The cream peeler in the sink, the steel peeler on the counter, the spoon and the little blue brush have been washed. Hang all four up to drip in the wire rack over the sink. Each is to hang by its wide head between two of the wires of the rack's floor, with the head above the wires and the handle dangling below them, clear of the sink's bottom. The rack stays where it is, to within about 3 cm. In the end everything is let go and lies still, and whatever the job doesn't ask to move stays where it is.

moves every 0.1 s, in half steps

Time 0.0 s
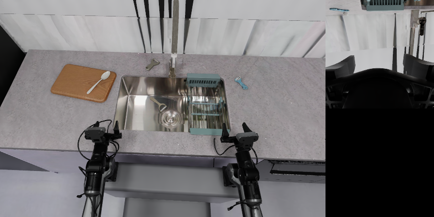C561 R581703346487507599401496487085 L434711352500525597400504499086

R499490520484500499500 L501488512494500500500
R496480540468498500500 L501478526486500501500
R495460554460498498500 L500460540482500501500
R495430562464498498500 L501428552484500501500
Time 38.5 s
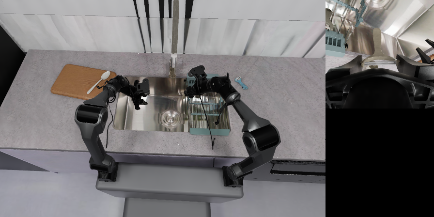C561 R535702392455580539418481446059 L475729395547587514491489599042

R536484548496524496490 L422470538492484500500
R530490541500520498490 L437480529494486502500
R532494538498520498490 L435486527494486502500
R536498538498522496490 L429490529492484502500
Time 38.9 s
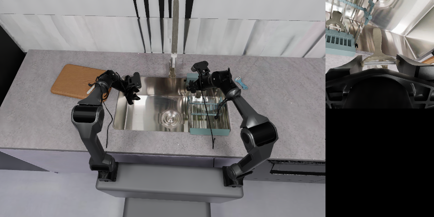C561 R539700397460582540413481454059 L465724399547587516482492598042

R540498542496524494490 L418484534492480502500
R534498536500520496490 L433492527494484502500
R534502534498520494490 L431496527494482502500
R536506534498520494490 L425498532494478502500
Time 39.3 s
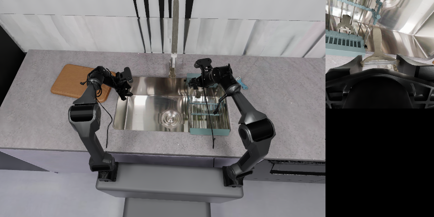C561 R543700401467585540409482463059 L455721403546587518471495596042

R542508538498522492490 L414498536494474500500
R536506532500518494490 L431500529496480502500
R538508532498518494490 L431502529498478502500
R540512532498520492490 L426502534498476502500
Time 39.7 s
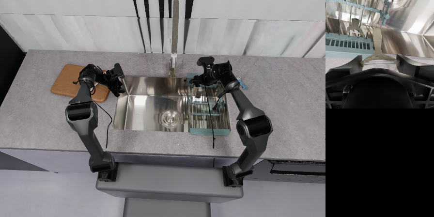C561 R548702404473588539405483472059 L444720408544587523458497591042

R546514534496524490490 L416500538498470502500
R552520536496524490490 L406502541498468502500
R554522535496524490490 L406502541498466502500
R554522533495524488490 L408502539500468502500
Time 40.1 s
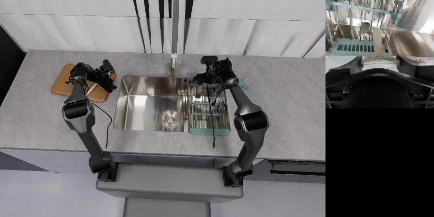C561 R554706408481591536402486484059 L430719413539587530442498582042

R554532531495524488490 L408500539500468502500
R552538532495522488490 L408498537500468502500
R550540530498520490490 L412498536500468502500
R541528524500516492490 L433500525500478504500
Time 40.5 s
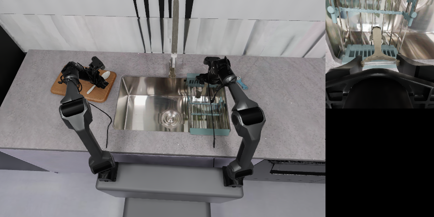C561 R559713411489594533401490495059 L418719418535587535429500571042

R531524521504510492490 L443500521500482504500
R525522519506508494490 L447498519502484504500
R521522519506506494490 L447496519502484504500
R521524517506504494490 L451496516502486504500
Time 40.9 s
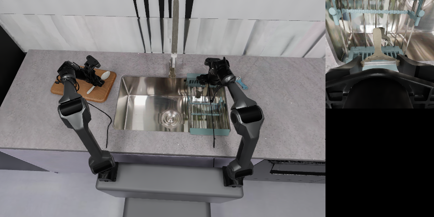C561 R561716412492594532400492498059 L412719420532587538424500564042

R521524513504504494490 L457496516502488504500
R521520513506504496490 L463498514502490504500
R521516513506504496490 L465498512502492506500
R521514511506504496490 L467496512502492506500
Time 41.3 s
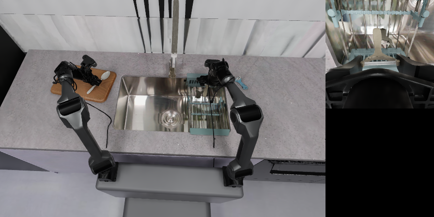C561 R562719413492594532400492499059 L408719421531587539420501560042

R521514511506502494490 L467496512502492506500
R521514511504502494490 L467496512502492506500
R519510511504502494490 L473496511502494506500
R518504509506502496490 L478496509502496506500
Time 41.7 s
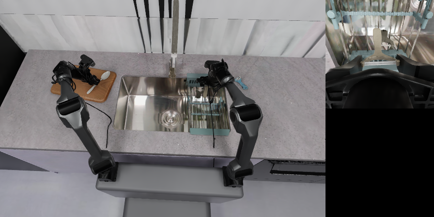C561 R562722413493595531400492500059 L406719421530587539419502558042

R516500509506502496490 L482496507504498506500
R516498509506502496490 L482496507504498506500
R516498509506502496490 L482496507504498506500
R514498507506502496490 L482496507504498506500
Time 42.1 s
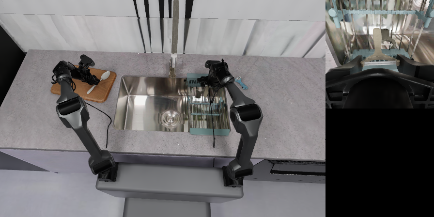C561 R563722414494594532400494500059 L405719421530587539418502558042

R508498504 L484496507504500506500
R504496502 L488496507504500506500
R500494500 L490498506
R500494500 L494500506
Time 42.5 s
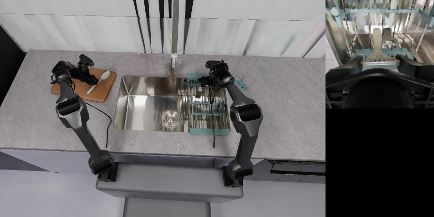C561 R564722414495594533400495501059 L404719422528587541418499558042

R500494500 L498500504
R500496500
hold
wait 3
R500516502498500498490 L504522504
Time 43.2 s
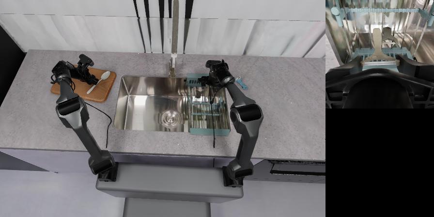C561 R564722414495594534400495501059 L403719422527587541418498557042

R500532502494500496490 L506544508
R500554500494500496490 L508556510
R498574498 L514560507
R496590492 L516546507498500496493
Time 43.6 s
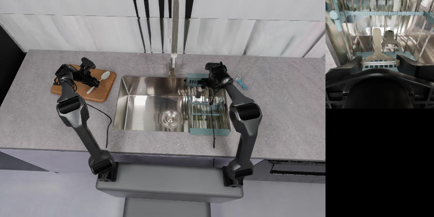C561 R565728414497595532400496501059 L403727424526587541418497557041

R496598490 L516534505498500496493
R496576492 L516522503
R496572494 L516518501
R496574496 L516516501
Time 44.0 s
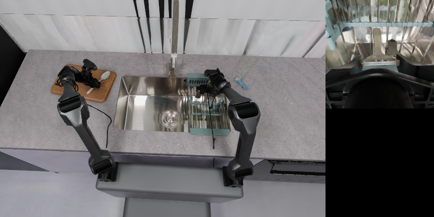C561 R565740413497595532400496502059 L403730425526588541418497557036

R496572498 L516516499500500496495
R496564500 L516516499500500496495
R496546500 L514516497
R496534500 L514516495
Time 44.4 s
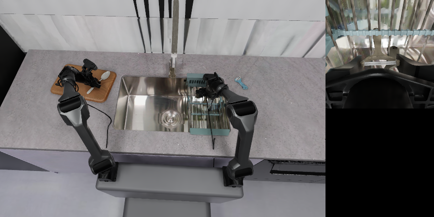C561 R565748413497594533400496501059 L403730425526587543418497557031

R498524498 L512516493
R498520498 L512516493496502496500
R498516496 L514516493496502496500
R498514496 L512514493
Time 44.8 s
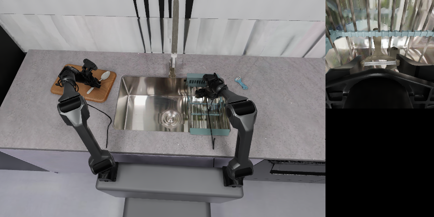C561 R565749413497594533400496501059 L403730426526586543418496557031

R498512496498498500520 L512514493496500496469
R498512496498498500520 L512514491494502496469
R498510496498498500517 L508514492494502498482
R500508496 L502512494496500498493
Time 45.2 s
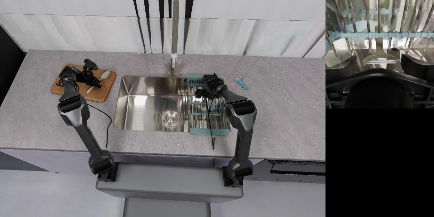C561 R565750413497595532400496501077 L405730425527586543418497557008

R500506496 L502512494496500498493
R500504498 L502512494496500498493
L502510494
R498474498 L500494492
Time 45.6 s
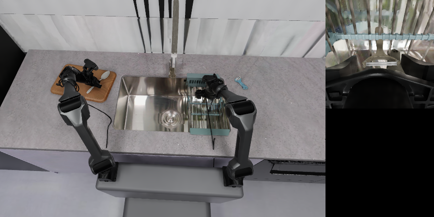C561 R565751413497595532400497500077 L405730425527586543418497557008

R498448498 L497480488
R490412490496506504500 L497462484
R481382489496510510500 L495442482
R463390478491520520500 L505422474500506502493
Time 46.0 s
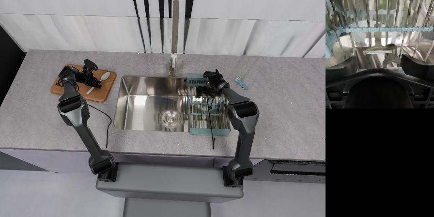C561 R564740412496595530400494503077 L405730423529588539418501557008

R448410464485526529500 L515404471504508502493
R440440457480530533500 L535406472510514502493
R436458453478532535500 L555418469510518502493
R438468455478532537500 L572444466510522500493
